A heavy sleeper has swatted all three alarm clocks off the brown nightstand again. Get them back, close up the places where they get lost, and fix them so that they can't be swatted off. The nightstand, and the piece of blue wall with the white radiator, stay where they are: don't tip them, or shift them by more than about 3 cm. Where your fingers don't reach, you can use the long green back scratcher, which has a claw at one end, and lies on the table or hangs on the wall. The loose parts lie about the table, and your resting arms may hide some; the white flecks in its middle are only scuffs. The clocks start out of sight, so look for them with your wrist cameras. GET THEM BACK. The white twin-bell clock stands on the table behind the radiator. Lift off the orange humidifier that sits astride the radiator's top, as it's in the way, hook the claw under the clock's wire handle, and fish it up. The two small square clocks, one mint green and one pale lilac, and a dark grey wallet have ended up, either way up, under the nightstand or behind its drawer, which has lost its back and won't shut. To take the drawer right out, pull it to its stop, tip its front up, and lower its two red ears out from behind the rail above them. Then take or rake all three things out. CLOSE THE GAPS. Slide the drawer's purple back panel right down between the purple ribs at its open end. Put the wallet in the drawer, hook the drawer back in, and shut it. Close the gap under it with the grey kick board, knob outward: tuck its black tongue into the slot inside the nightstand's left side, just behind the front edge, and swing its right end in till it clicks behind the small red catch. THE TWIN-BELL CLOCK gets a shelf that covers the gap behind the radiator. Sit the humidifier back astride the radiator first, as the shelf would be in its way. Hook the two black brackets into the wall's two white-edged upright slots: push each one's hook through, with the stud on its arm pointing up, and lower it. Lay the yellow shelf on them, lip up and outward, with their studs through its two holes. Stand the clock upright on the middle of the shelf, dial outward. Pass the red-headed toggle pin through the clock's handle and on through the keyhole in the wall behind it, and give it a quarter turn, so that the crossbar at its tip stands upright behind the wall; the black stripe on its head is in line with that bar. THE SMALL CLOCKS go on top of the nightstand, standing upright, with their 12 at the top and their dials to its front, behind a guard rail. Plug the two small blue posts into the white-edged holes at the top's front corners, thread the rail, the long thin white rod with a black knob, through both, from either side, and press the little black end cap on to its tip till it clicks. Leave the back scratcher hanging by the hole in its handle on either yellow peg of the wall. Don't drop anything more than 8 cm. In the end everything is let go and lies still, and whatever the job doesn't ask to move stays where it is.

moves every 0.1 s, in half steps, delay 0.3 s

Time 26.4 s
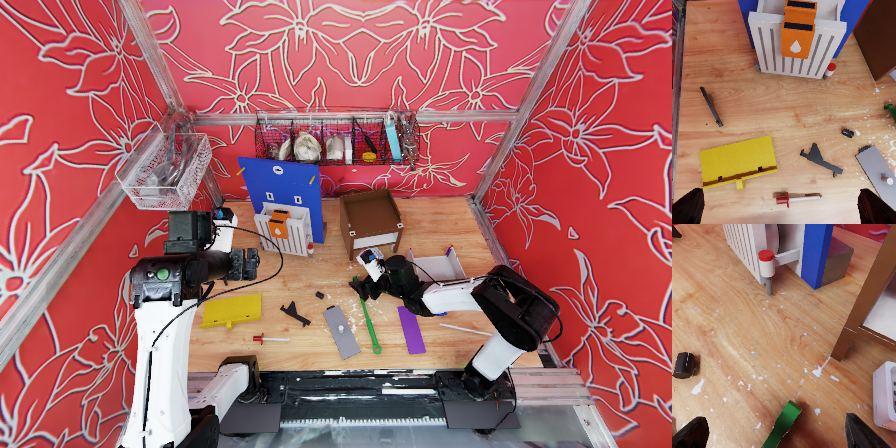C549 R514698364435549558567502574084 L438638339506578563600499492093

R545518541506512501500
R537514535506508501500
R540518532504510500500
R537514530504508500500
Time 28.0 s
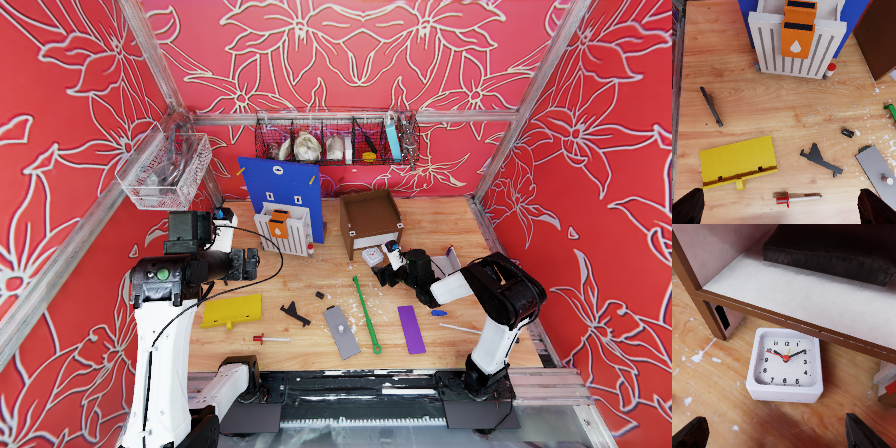C549 R536706381451549572583500556084 L438638339506578563600499492093

R498508499
R498508499
R499506497
R499506497
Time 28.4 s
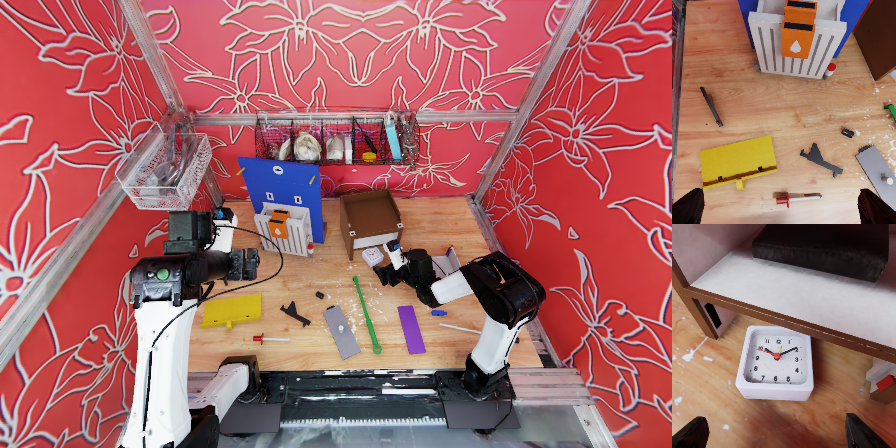C549 R538707382452549573583500555084 L438638339506578563600499492093

hold
hold
hold
hold
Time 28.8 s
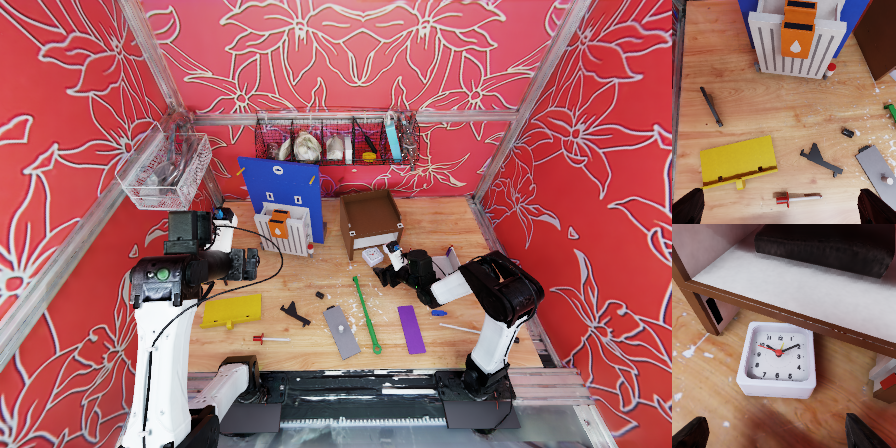C549 R538708381451549572582499557084 L438638339506578563600499492093

hold
hold
R489508515499506502500
R479516526499508502500
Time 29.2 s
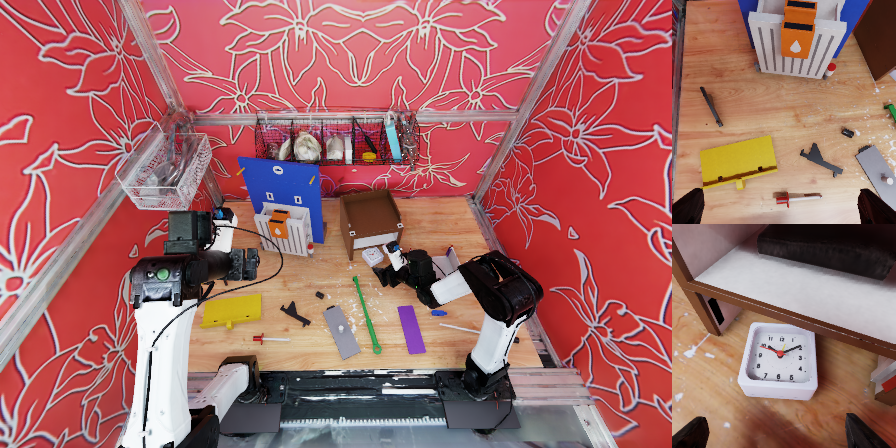C549 R538708381451549572582499557084 L438638339506578563600499492093

R473516534499510502500
R471502539503510504500
R473490538506510505500
R481488531506510505500
R485492526505508504500
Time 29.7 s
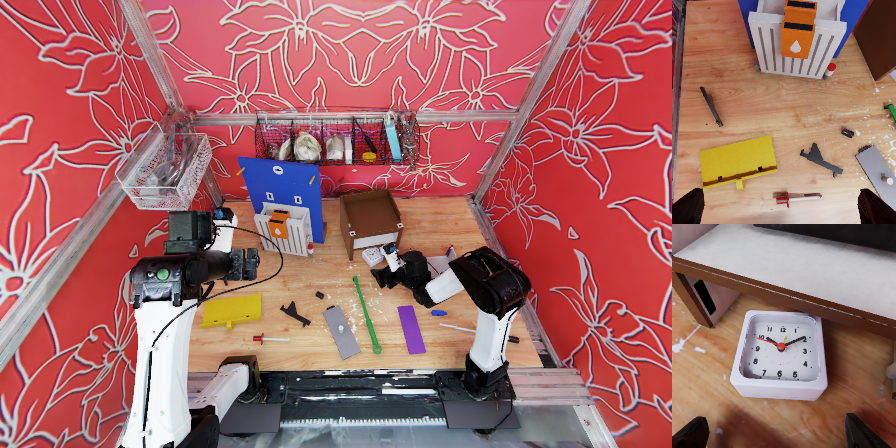C549 R536713383452552571583500556084 L438638339506578563600499492093

R486492525503506504500
R485492528504504502500
R483494527
R483498523
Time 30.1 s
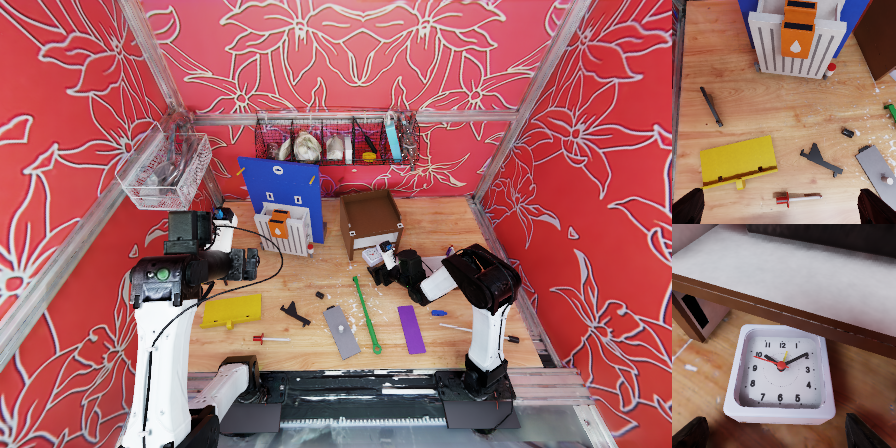C549 R534714386454551573584500554084 L438638339506578563600499492093

R485498517
R487494514
R490490511
R490490511
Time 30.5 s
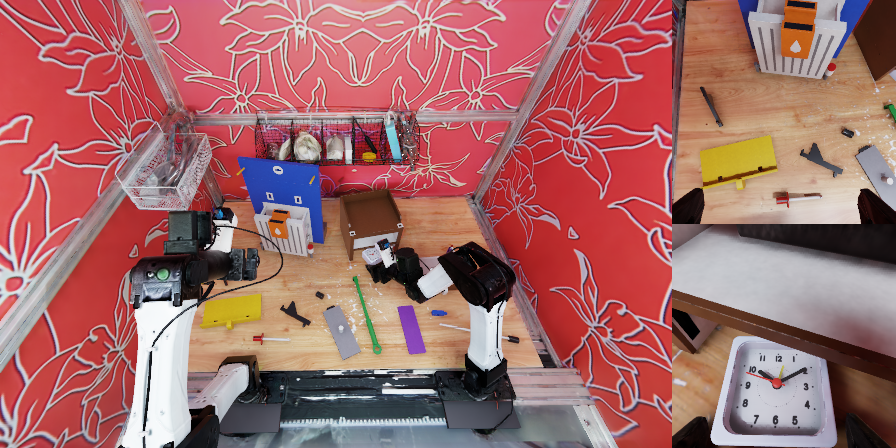C549 R533715389454550573584499554084 L438638339506578563600499492093

R490490511
R490490511
R492492507
R496498503
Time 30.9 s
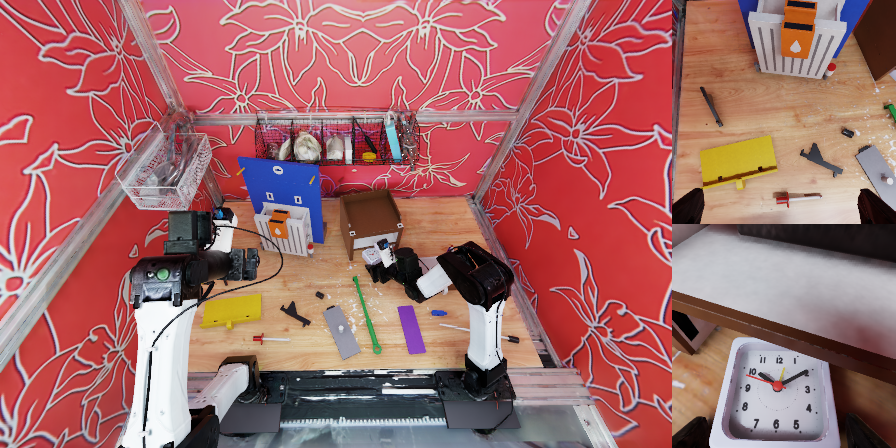C549 R532715389454550573584499554084 L438638339506578563600499492093

hold
hold
hold
hold
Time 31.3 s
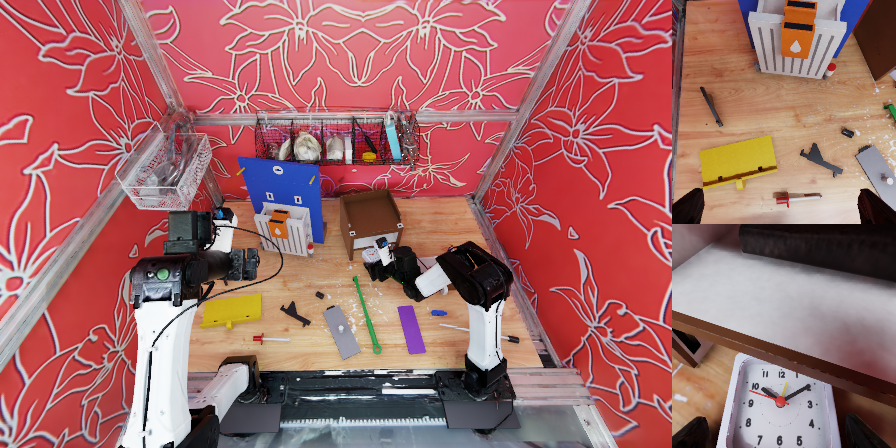C549 R531714390454549574585499553084 L438638339506578563600499492093

R500502500500500500494
R500502500500500500494
R500502500500500500488
R500498500500500500488
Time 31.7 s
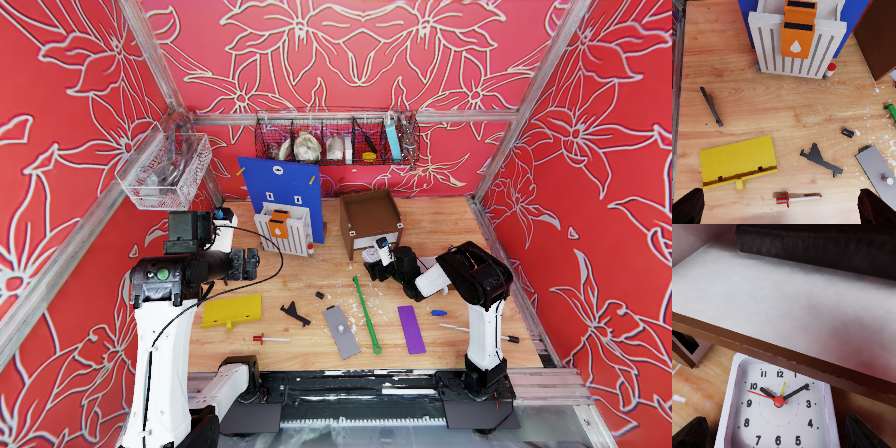C549 R531714390455549574585499552083 L438638339506578563600499492093

R500498500500500500488
R500498500500500500488
R500498500500500500488
R500498500500500500488
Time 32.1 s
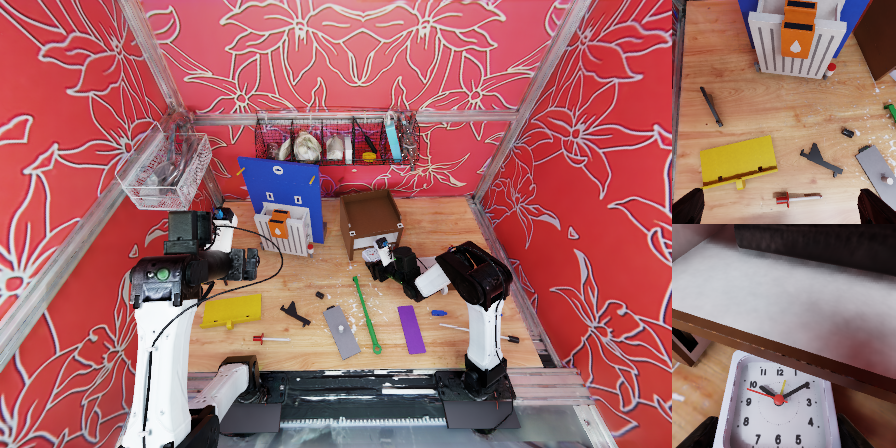C549 R532714390455549574585499552068 L438638339506578563600499492093

R498498499500500500488
R498498499500500500494
R500498500500500500494
R500498500500500500494
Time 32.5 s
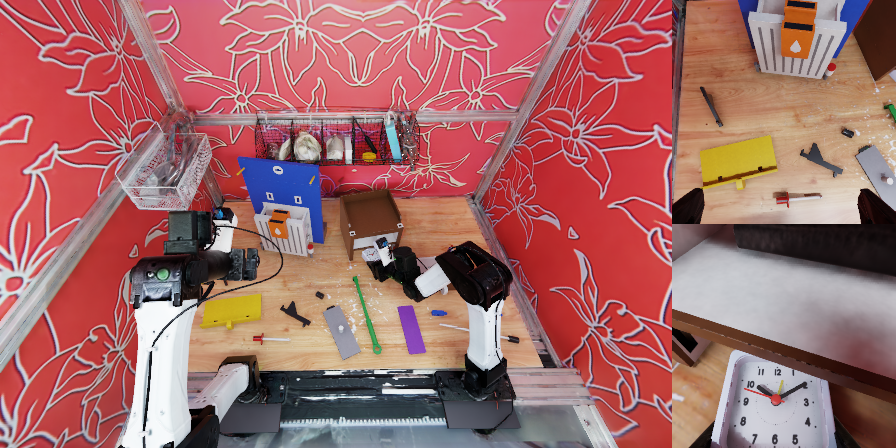C549 R532714390455549574585499552058 L438638339506578563600499492093

R500498500500500500504
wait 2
R506488483501502503500 L516500514495490487500
R510476465505504504500 L534500527493482472500
R512484437502498501500 L545500536490476464500
R509492420500492496500 L546496539491470463500
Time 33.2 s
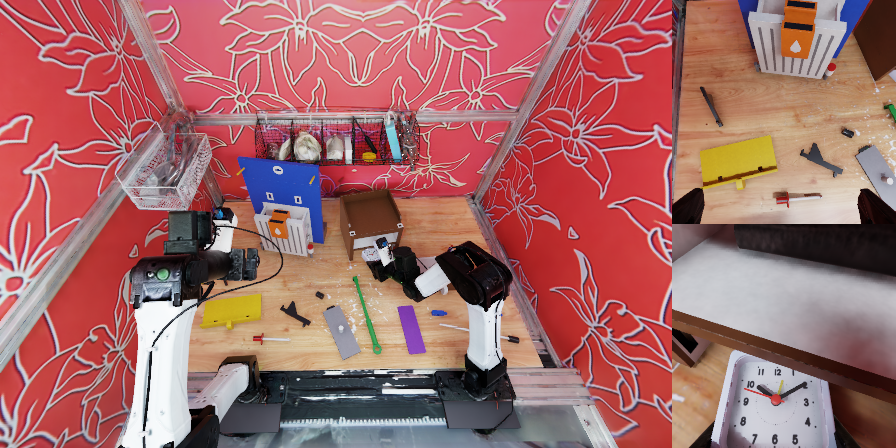C549 R531714390455550574585499552058 L438638339506578563600499493093

R506496430501488494500 L537490535494470466500
R489470448511482496500 L538486533496470467495
R475444464517476497500 L539486529497470470495
R464424472523472498500 L544488529497474470500
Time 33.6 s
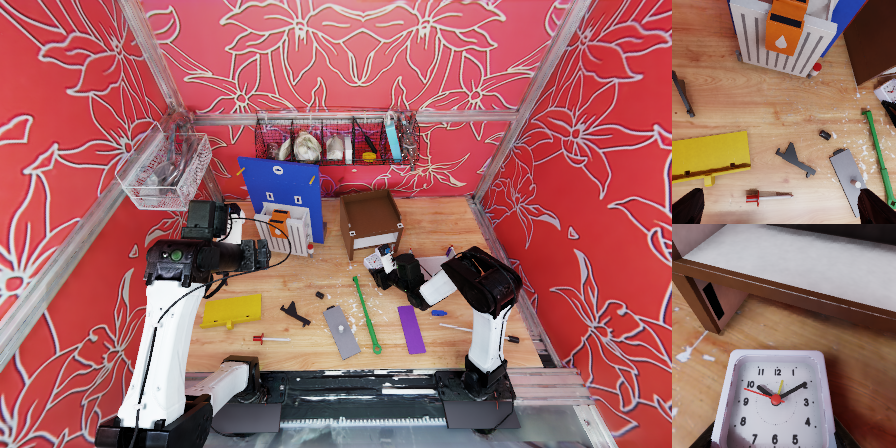C549 R533714381454552572584500554058 L445640343512582556599484501093

R459414470528468498500 L545492530494474471500
R460418463528466498500 L547492531492472470500
R463432461524468496500 L549492527493474472500
R466432455525468494500 L552492526493472472500
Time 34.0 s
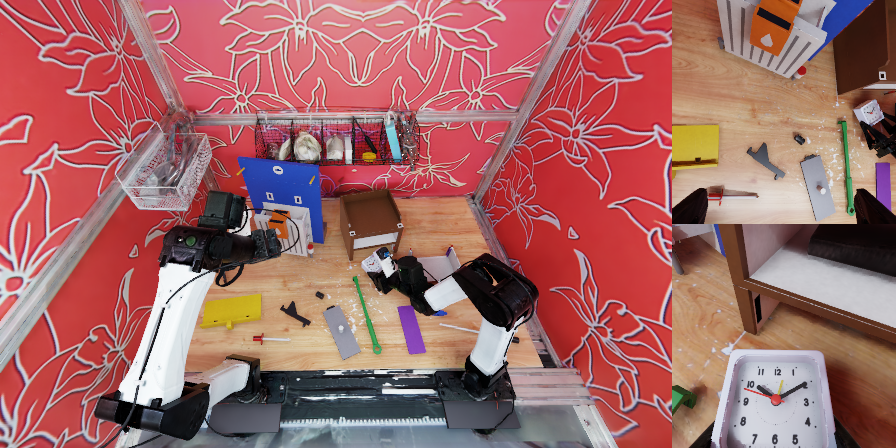C549 R529706376448547571579495561058 L452641347517583553595472514089

R467432452525466494500 L553494523491472472500
R472434451525468494500 L551494524490472473500
R474434448527468495500 L555496524490470475495
R475436444529468496500 L561498520488470474495
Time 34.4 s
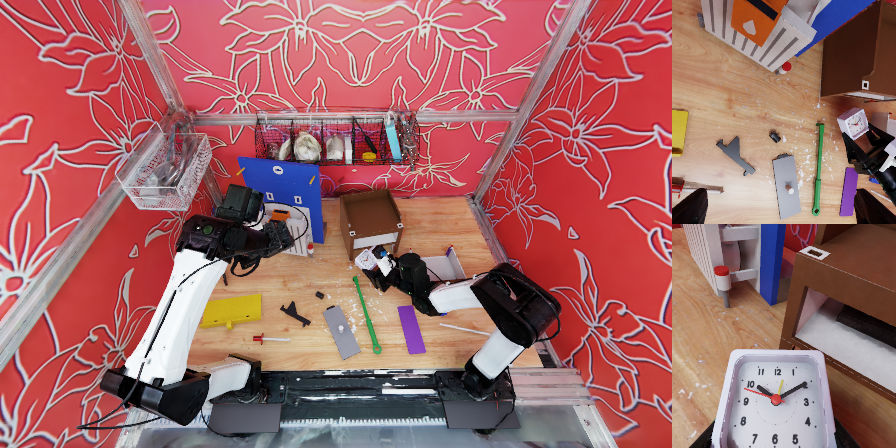C549 R523694371438539569570486570058 L460642350522584550589462526089

R477444445527470495500 L558498518489472477500
R479440441529470496500 L559500515487470476500
R481438438530470497500 L562502514485468475500
R483444441528472498500 L559502510486470478500
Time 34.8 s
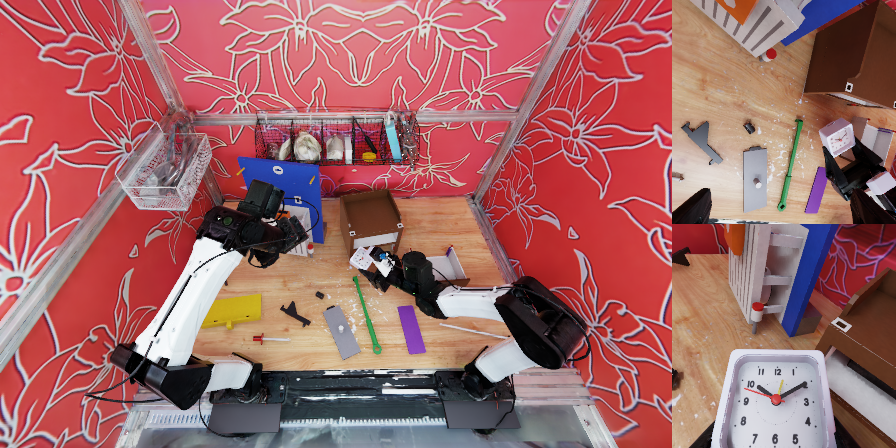C549 R518682365429530564559476577058 L470643352526585546580455539084

R490440442529474500500 L562504509486470478500
R491440443528476502500 L564506506483468479500
R494442446525480503500 L564504506485470480500
R496462461519484502500 L570508502483468481500
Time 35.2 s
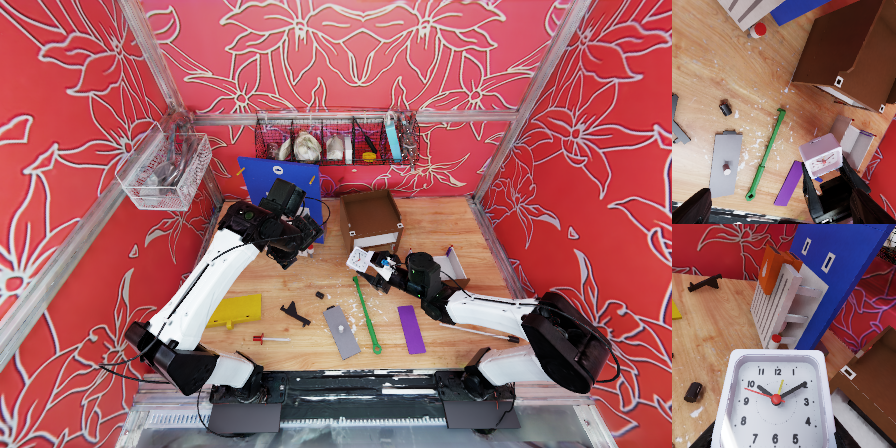C549 R515671358421521558549465580058 L479645353529586542570451552084

R499488478510490498500 L568510497483468481500
R501506487504494497500 L566510496483470483500
R502508492 L554508494486472487500
R502502492 L543504498490476489500
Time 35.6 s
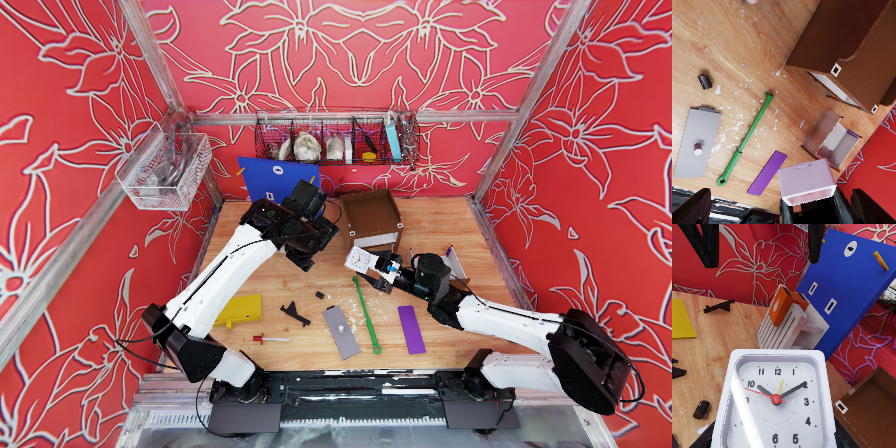C549 R514661351416513553543457579058 L490647352532587537559451564084

R502502492 L535504496491482491500
R501502494 L528502498494486495500
R502498496 L524502500495488496500
R501492498 L521502499495490496500
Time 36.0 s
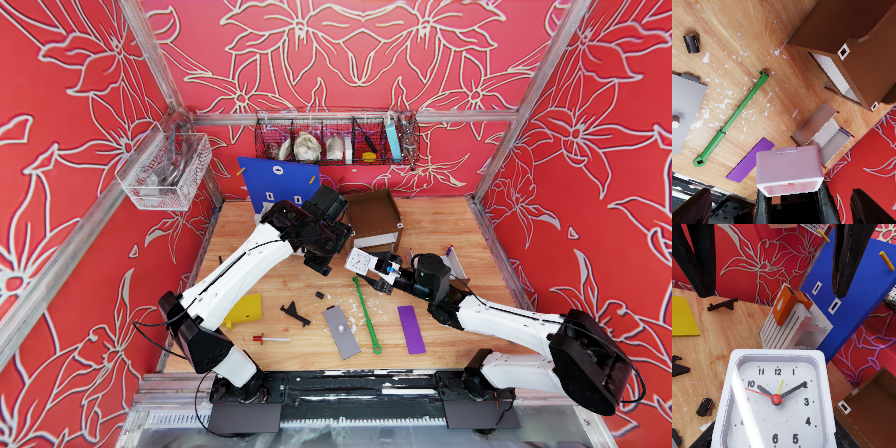C549 R514662351416514552541456580058 L499650350533588534549453574084

R500490500 L518502500496492498500
R500492500 L519504498496492498500
R500496500 L521504499496494498500
L515502501496494498500
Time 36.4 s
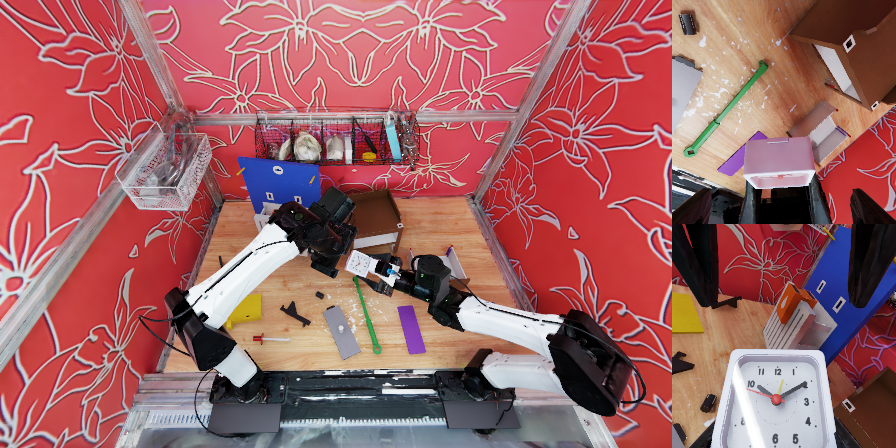C549 R514663350415515551540456580058 L503650349534588533544454577084

L508500502
L505498503
L504498502
L504498502
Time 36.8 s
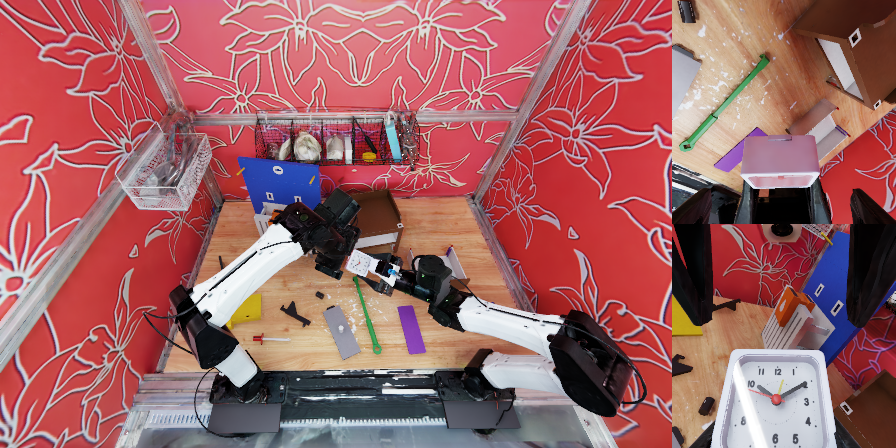C549 R514662350415513551540455580058 L505651349534588532542455579084

L504498502
hold
hold
hold
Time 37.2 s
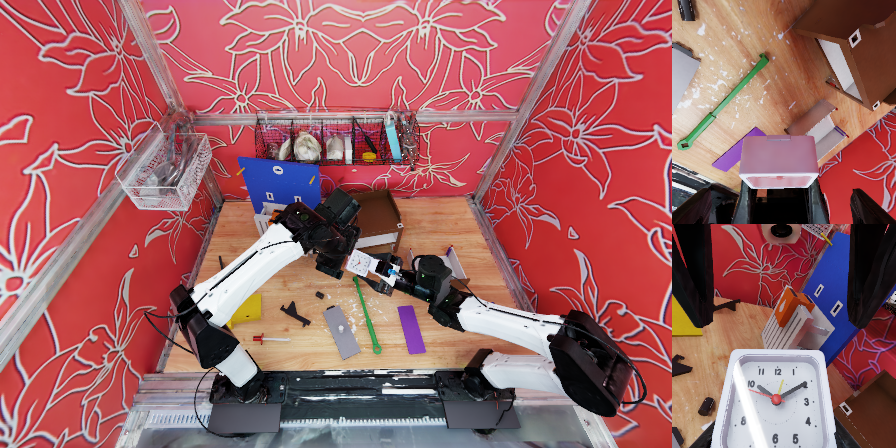C549 R514662350415513551541455580058 L505651349535588532541455580084

hold
hold
hold
L509516504
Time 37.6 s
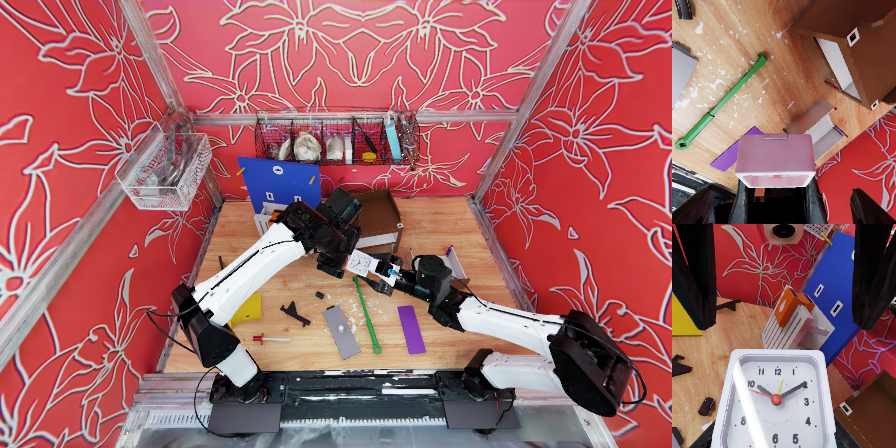C549 R514662350415513551541455580058 L506651349535588532541455580084

L515528509
L521536512
L520540514502500501500
L518536513
L513524510
L509522509
L505524504500498500500
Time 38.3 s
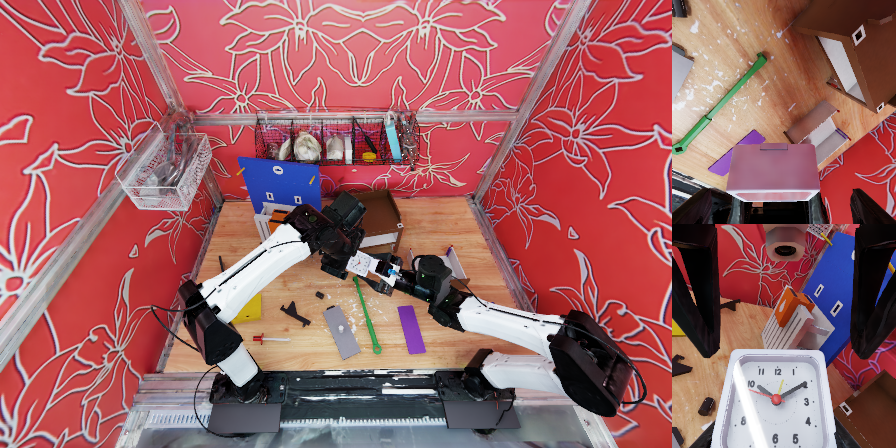C549 R514662350415513551541455580058 L508655350534589532541456580084

L501528503
L501528503496500503500
L501526503
L501520503
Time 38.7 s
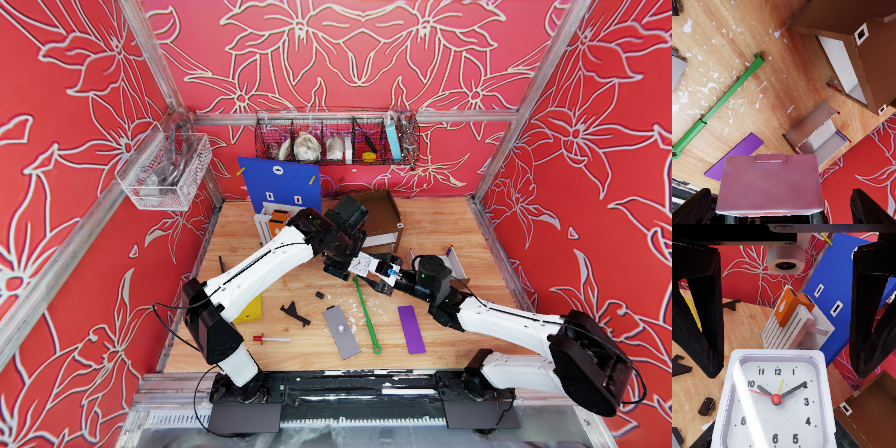C549 R514662350415513551541455580058 L509658351534588533541455579084

L500518500
L500514500
L500514500
L500514500
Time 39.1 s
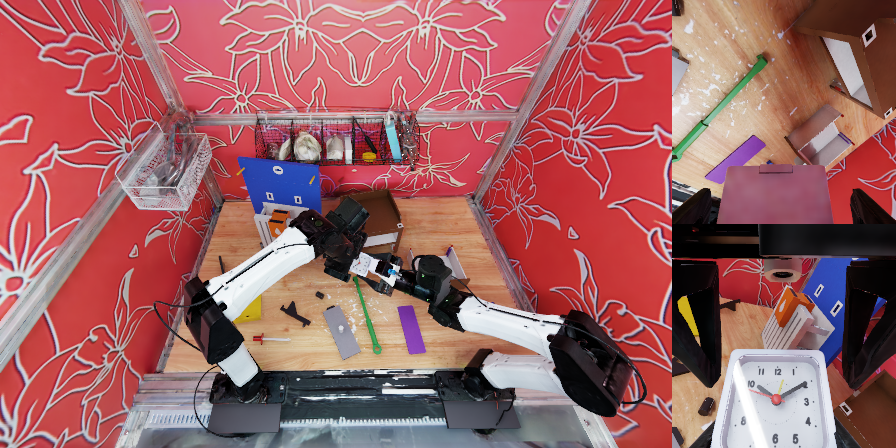C549 R514662350415513551541455580058 L509659351533589532541456580084

L500514500
L500512500
L500508500
hold
hold
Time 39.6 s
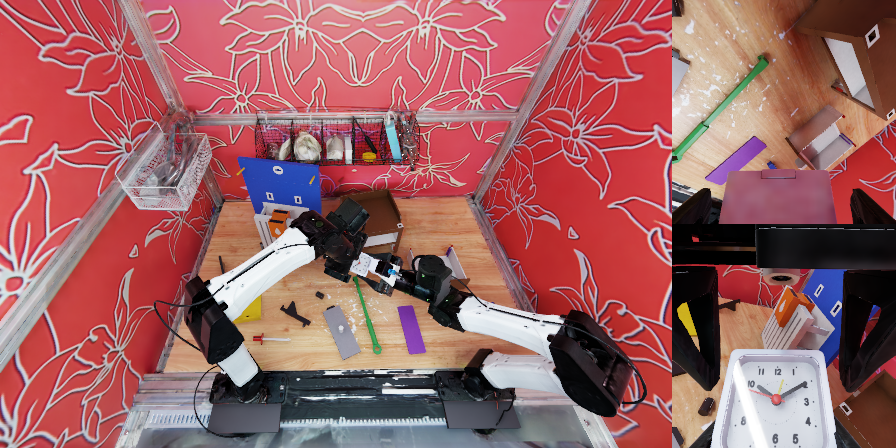C549 R514662350415513551541455580058 L509660351533589532541456580084

hold
hold
L500500500500500500460
L500500500500500500460
